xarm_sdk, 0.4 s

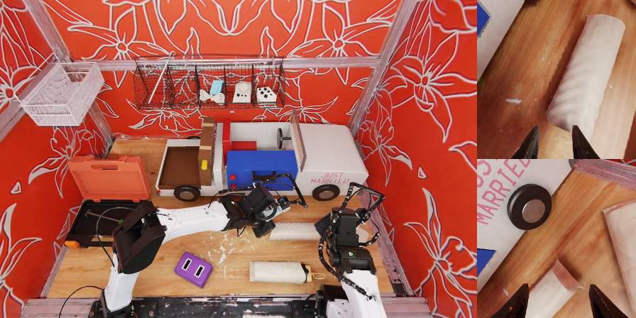R 226 -347 115, 67 -20 -71, -65 -63 -43, 62. L 263 -155 75, 26 -54 -80, -93 -38 -5, 33. Camera -127 -54 874, 65 1 -76, 0 -100 -1
right.set_servo_cartesian([226.4, -346.9, 115.4, -149.0, -33.7, -64.2])
right.set_gripper_position(574)
left.set_servo_cartesian([262.7, -155.4, 75.0, -176.3, -36.7, -70.1])
left.set_gripper_position(302)

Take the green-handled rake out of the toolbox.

right.set_servo_cartesian([259.7, -302.3, 151.0, -131.5, -26.6, -78.8])
right.set_gripper_position(571)
left.set_servo_cartesian([281.4, -107.7, 96.0, -173.7, -40.7, -54.9])
left.set_gripper_position(292)
